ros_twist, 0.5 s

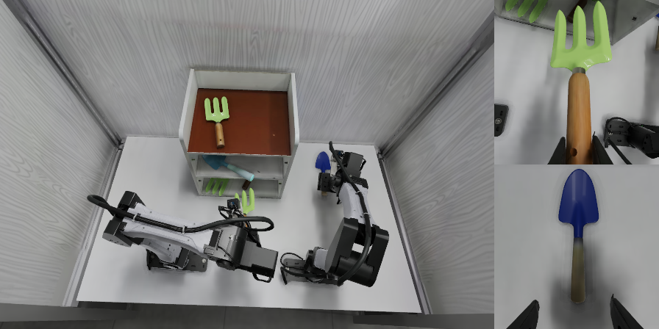R 310 -285 85, 48 0 -88, -1 -100 -1, 64. L 48 10 210, 49 -13 -86, 17 -96 24, 22. Camera -155 0 976, 50 3 -87, 9 -100 2

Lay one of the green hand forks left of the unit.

right_twist: {linear: {x: 0.000, y: 0.000, z: 0.000}, angular: {x: 0.00, y: 0.00, z: 0.00}}
right_gripper: {position: 0.064}
left_twist: {linear: {x: 0.007, y: 0.097, z: -0.068}, angular: {x: 0.12, y: 0.31, z: 0.31}}
left_gripper: {position: 0.019}
